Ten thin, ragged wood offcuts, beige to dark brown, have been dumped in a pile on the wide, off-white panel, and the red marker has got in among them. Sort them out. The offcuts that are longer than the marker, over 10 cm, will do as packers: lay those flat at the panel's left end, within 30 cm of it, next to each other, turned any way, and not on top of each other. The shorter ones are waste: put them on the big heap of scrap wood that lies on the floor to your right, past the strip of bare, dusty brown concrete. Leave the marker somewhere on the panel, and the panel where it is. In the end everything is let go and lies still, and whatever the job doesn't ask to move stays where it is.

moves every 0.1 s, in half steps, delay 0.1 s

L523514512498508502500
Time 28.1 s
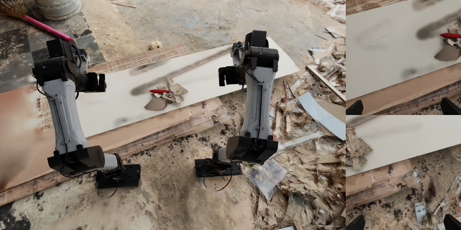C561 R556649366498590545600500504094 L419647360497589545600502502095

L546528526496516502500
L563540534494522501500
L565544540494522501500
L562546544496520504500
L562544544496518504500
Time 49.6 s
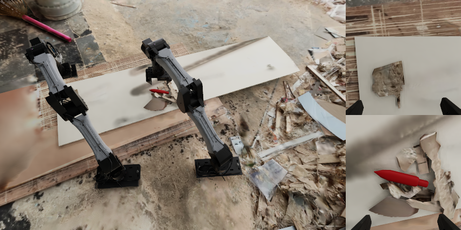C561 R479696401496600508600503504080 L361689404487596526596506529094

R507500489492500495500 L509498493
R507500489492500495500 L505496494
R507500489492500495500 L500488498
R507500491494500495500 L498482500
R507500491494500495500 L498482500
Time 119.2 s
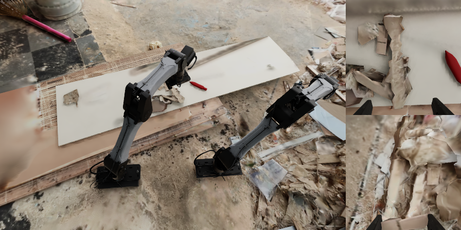C561 R648713363502599510599500485054 L502698399497597525592493539073

R533552495
R529554494
R524554498504498496500
R522550502504498496500
R516556497
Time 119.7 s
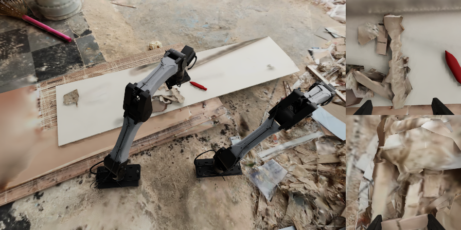C561 R653724362501600510599500486054 L502698399497597525592493539073

R507542495502498500518
R503526492502496500518
R501510494502496500512
R502502496
R500502496
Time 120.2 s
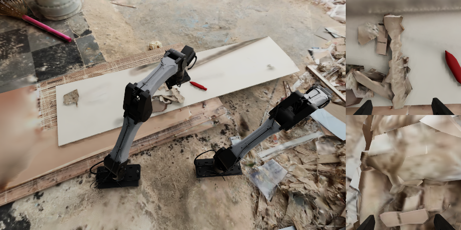C561 R654730362502599510599500486071 L502698399497597525592493539073

R501502494
R499472492500498502500
R497442490498498502500
R489414491496500502500
R484392495494500499500
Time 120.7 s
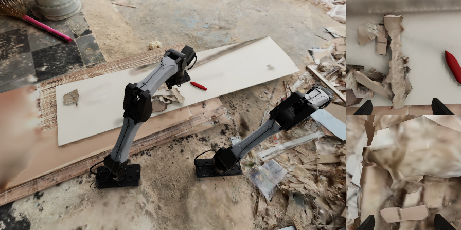C561 R654728361500600510599501487071 L502698399497597525592493539073

R478392496
R464384499494500497500
R453378504494500495500
R449384508494500495500
R441392513492502495500
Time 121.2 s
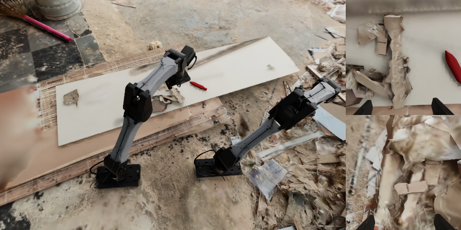C561 R651717360498600507599502487071 L502698399497597525592493539073

R437406508492504497500
R439416507492504497500
R454432500494506497500
R458440496494506497500
R462448495492506497500
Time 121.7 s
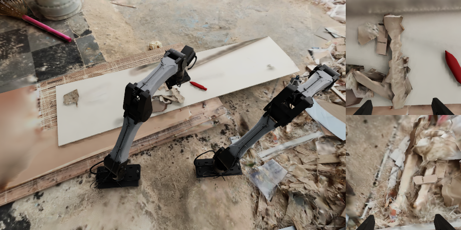C561 R642703365499600505599501489071 L502698399497597525592493539073

R462450495492504497500
R464448499494504495500
R468448497496504496500
R472450496496504496500
R474454494496504496500
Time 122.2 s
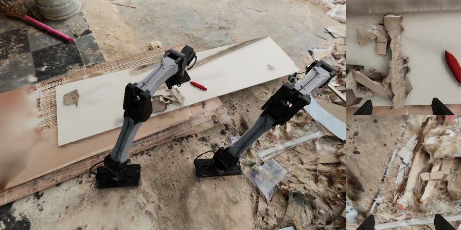C561 R636699365499600503599502488071 L502698399497597525592493539073

R474456496496504496500
R476454496496502496500
R478456496
R482460494
R488460495501504494500
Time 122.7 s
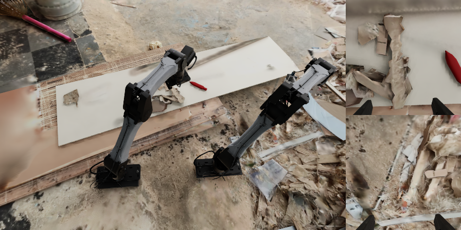C561 R634697366498600501599503488071 L502698399497597525592493539073

R492460495501504492500
R492460495501502492500
R490464495501502494500
R490470495
R492484497
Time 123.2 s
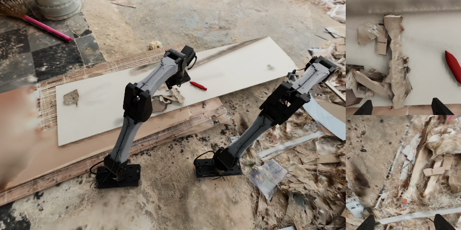C561 R633694366500600502599500487071 L502698399497597525592493539073

R496498498
R500506498
R502506500
R502506500
R502506502
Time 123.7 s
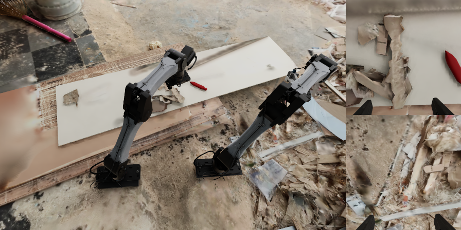C561 R632692365501600501599499487071 L501698399497597525592493539073

R502506502
R502506502
R502506502
R502506502
R502506502
R502504502 L495528512498502502500
R502506502 L490556521495502506500
R502504502 L488568525495502508500
R502504502 L488584523493502509500
R502504502 L492578519495504510500
R502504502 L494568518497504510500
L493554513497504510500
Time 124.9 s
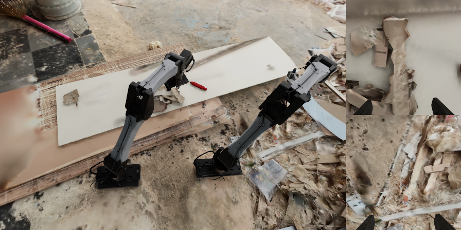C561 R632692365500600501599500487071 L500709403494597522592497539073

L491546511499502508500
L491536511499502506500
L493532511
L493534509499502506500
L492536505497502508500
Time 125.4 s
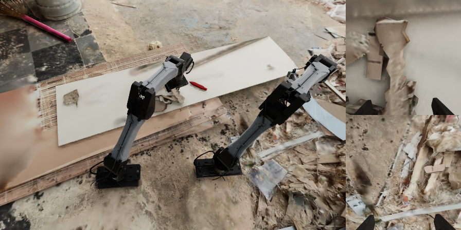C561 R632692365500600501599500487071 L499715406493597522592498539073

L492536503497502508500
L492532505497502508500
L493526507499500506500
L493522507
L493516505
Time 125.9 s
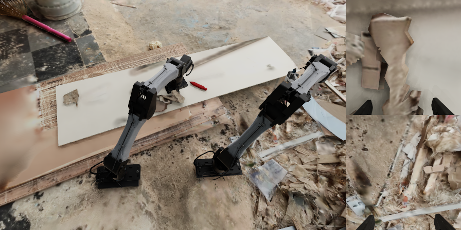C561 R632692365501600501599500487071 L499720406491598520592500539073

L495510506
L495508506
L494510503
L494510501
L494510501
L494510501
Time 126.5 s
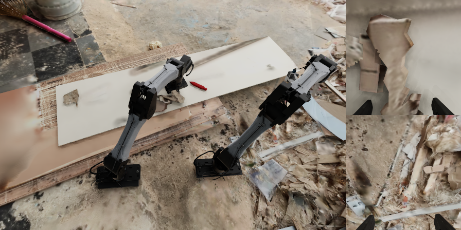C561 R632692365501600501599500487071 L499720406491597521592500539073

L496510500
L498508500
hold
hold
hold
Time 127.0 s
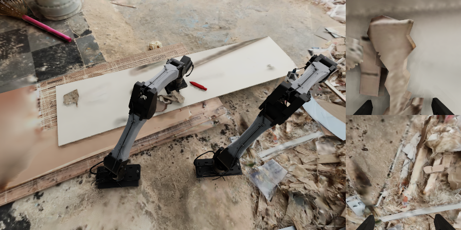C561 R632692365501600501599500487071 L498721407490597521592501539073

L500500500500502500495
L500500500500502500495
L500500500500500500490
L500500500500500500490
L502500500500500500490
L502500500500500498490
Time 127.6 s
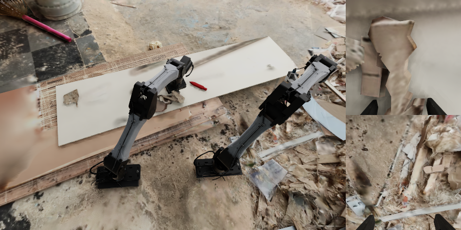C561 R632692365501600501599500487071 L498722407489597521592502538059

L504500500500500498490
L504500500500500498490
L502500498498500498490
L502500498498500498495
L502500498498500498495
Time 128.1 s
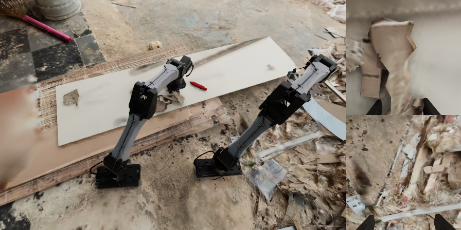C561 R632692365501600501599500487071 L498722407489597521592502538050

L505474494500500496495
L507450491504500496505
L509410485509500493500
L512372479511502491500
L508376481513500491500
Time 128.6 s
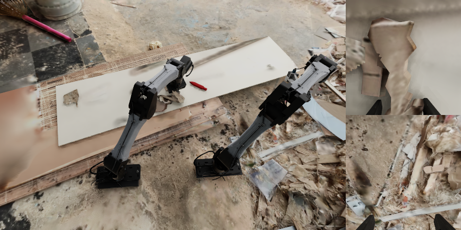C561 R632692365501600501599500487072 L498720406489597521592502538050

L507398489511500493500
L507432491508500495500
L507458489
L507466489
L507464489
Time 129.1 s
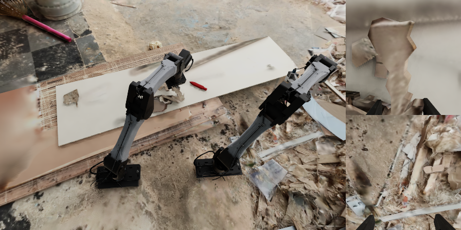C561 R632692365501600501599500487072 L498710406492597525592498538050

L507466491
L504468496
L500478500
L498494500
L496506500
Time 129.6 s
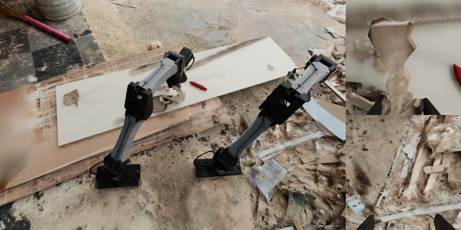C561 R632692365501600501599500487072 L499705405493596527593496538050

L496508500
L498508502
L498506502
L500504504
L500504504
L500504504
L500504504
L500504502
R471502507500498500495 L472504500
R442502517502496500495 L444504497500502500500
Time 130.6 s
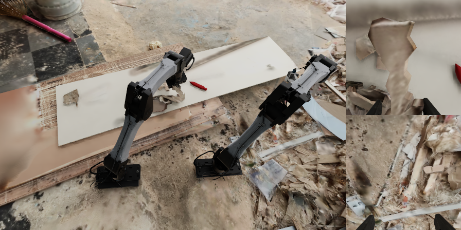C561 R632692365501600501599500487071 L499705404493596526592497538050

R416502523502494500490 L422498493
R434482520506496497490 L439476509506502497500
R442468523511498493490 L444466515509504493500
R440472523511498493490 L447474511509508493500
R422482519508498497490 L432486498505510494500
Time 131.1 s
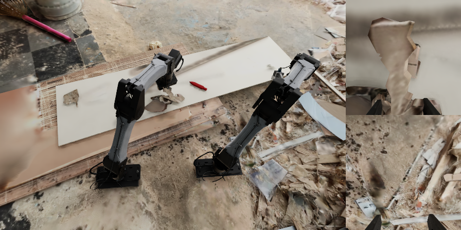C561 R620696370498600500600502492056 L486707403490597523592500540050

R436482516506498497492 L448488499502508496500
R436482520508498497495 L445484505505506494500
R434484518508498495500 L447484505505508494500
R420486517508498497500 L432488494503510494500
R438482515508500497500 L446486499503508494500
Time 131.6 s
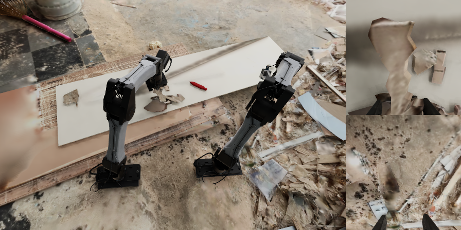C561 R605696374497600501600503497044 L472707401490597522593501537050

R438482519508500497500 L446486501505508494500
R436486516508500497500 L446486501505510494500
R420490515506498499500 L434490494503510494500
R437486512506498499500 L448488499503508494500
R436484514508500497500 L446488501505508494500
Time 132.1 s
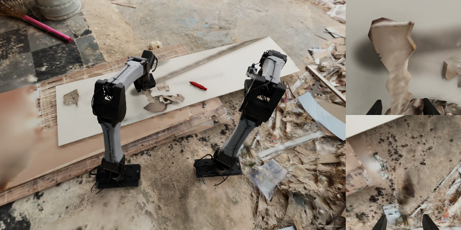C561 R591696378497600502600503502044 L457707399490597521593502536050

R434486514508500497500 L446490499505510494500
R423488513508500499500 L432492492502510496500
R439486513508500499500 L446488497502508496500
R439488513508500499500 L446488499504508496500
R434488514508500499500 L446490499505510494500
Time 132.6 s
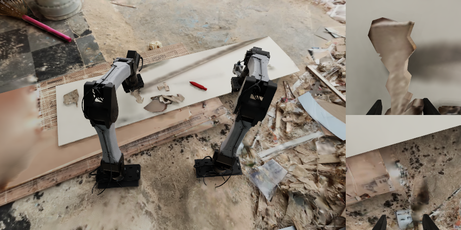C561 R578697382497600504600503506044 L444706398490597520593502536050

R424490515508500499500 L434492494503512494500
R439488511508500499500 L446490497503508494500
R441486511508502499500 L446490497504510496500
R437488512508502499500 L446490495504512496500
R426488516508500499500 L434492494504512496500
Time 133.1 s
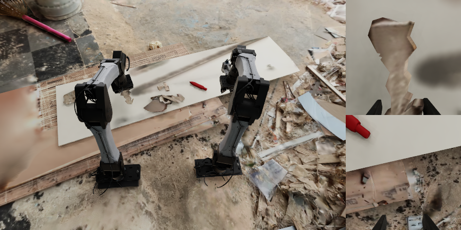C561 R565697386496600505599503510044 L431706397490597520594503535050

R441488511508498499500 L448490497504508496500
R443490513506500499500 L446494499504508496500
R440492515506502499500 L446496497504512496500
R428492520508500499500 L434498496504512496500
R442492519508500497500 L448500497504510496500
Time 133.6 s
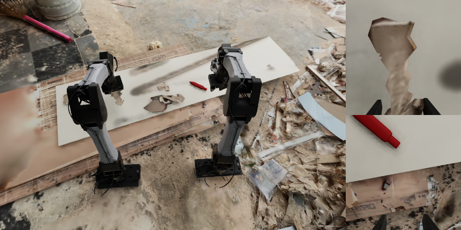C561 R550697389495600507599504514044 L418706395491598519595503532050

R444494525508500497500 L448510497502510496500
R443498529506502497500 L452520498502510496500
R433502534506500497500 L442530499502510496500
R448504525 L454532498502508496500
R448502523504500496500 L468544499501508494500
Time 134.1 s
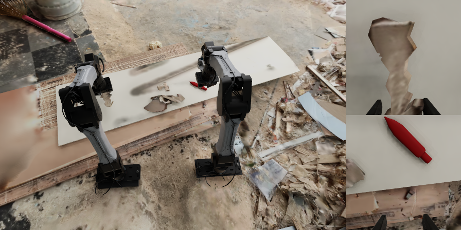C561 R534697393494599510598504519044 L404707394490597521595504531050

R446500525506500497500 L484554503499510494500
R433500530506500497500 L486560505501510494500
R446502519504500496500 L490550503501508494500
R446502521504500496500 L490542503503504494500
R446502523505500494500 L493534507503504494500
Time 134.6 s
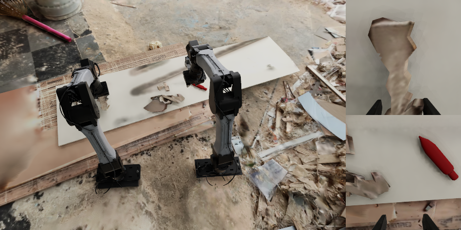C561 R520698397493599511597505523044 L399714393490598519596504529050

R435502530507500495500 L495538506503504494500
R450504518505500494500 L500536504501504494500
R450504516503500494500 L502530500501504494518
R450502520503500494500 L504522502501504494518
R437502531505500494500 L504520502503502494512
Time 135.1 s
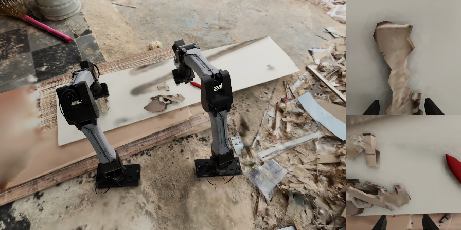C561 R507699402492599513596505526044 L398716394490597520596504528061

R452504516503500494500 L504520500501502494500
R451506512503500492500 L507502495497502492500
R449504514503500492500 L507482491495502492500
R438504525505498492500 L507464489491502493500
R454506516503500492500 L505462492494502495500
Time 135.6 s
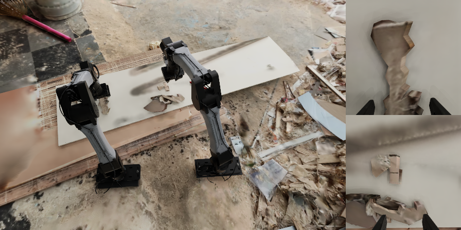C561 R493699407491598516595504530044 L398717393492598519596502527067

R484508501499502492500 L511442493492502495500
R510506495497504492500 L519428486487502493500
R518500500499506492500 L521422488487500493500
R518498506503504494500 L533420491485500493500
R516500505503504494500 L542434484481500492500
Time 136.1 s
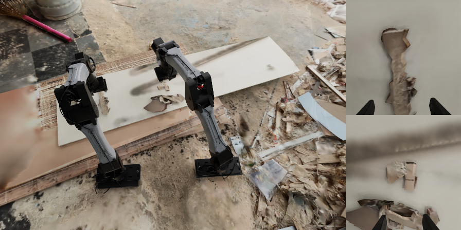C561 R486700407491598515595504532044 L398704394493598517596502527067

R518502506503504494500 L550444482479500492500
R516502505503504494500 L542468480481500492500
R512502503 L536478479481498492500
R508502501 L531482485482498494500
L531478493484498495500
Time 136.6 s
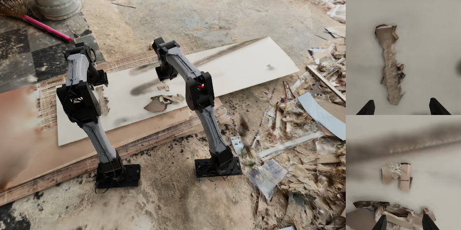C561 R488700408493598516595501531044 L403695394496599511596501526067

L533478495486498495500
R498494502 L529482493488498495500
R496492502 L525486490488498497500
R498492502 L525488490488498497500
R498492502 L525486494490498497500
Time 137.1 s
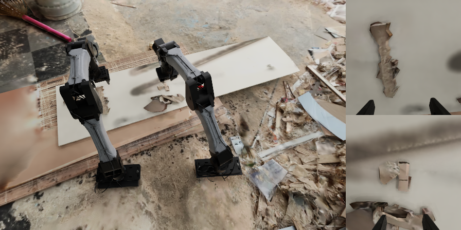C561 R489701408495599516595500530044 L406691395497600506596501527067

R498492502 L525486494490498497500
R498492500 L519490492492498497500
R498492500 L515496491492500497500
R498492500 L513500489494500497500
R498492500 L511500493
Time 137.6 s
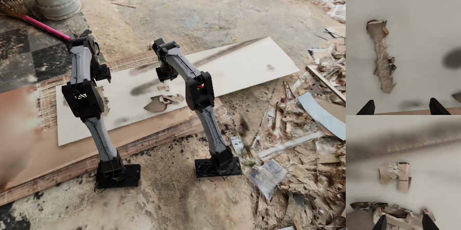C561 R489701408494599516595501530044 L408689395498600504596501527067

R498492500 L510498495
R498492500 L510500495
R498492500 L510500495
R498494500 L508498497
R498494500 L504498498
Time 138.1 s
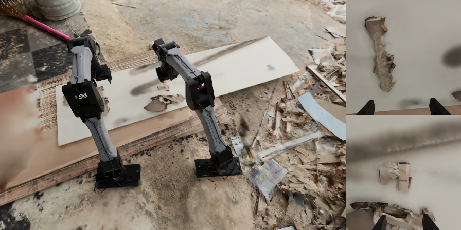C561 R489701408494599516595501530044 L409689395498600502596501527067

R498494500
hold
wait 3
R500530502494502497500
R502558504490502495500
R502566504490502495500
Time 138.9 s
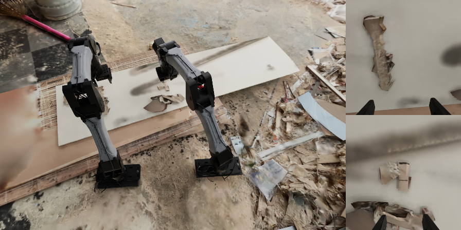C561 R489700408494598517595501530044 L410688394499600502596500527067

R502588504487502493500
R502600504485502493500
R504604502485502493500
R504590502487502493500
R504576502488502495500
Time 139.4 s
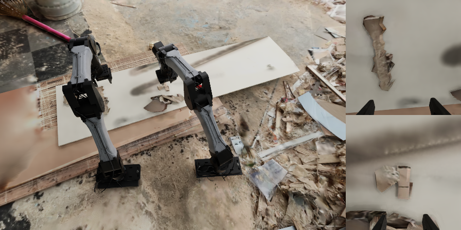C561 R488708409496599513595500530044 L410689394499600502596500527067

R504574500488502495500
R504574500488502495500
R506570501490502495500
R506562501490502495500
R506562501490502495500
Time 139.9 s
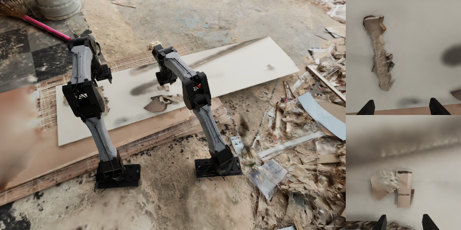C561 R488712410497599512596500529044 L410689394499600502596500527067

R506566499490502495500
R506570499490502495500
R506564499492502495500
R508562495490502495500
R511562491489502493500
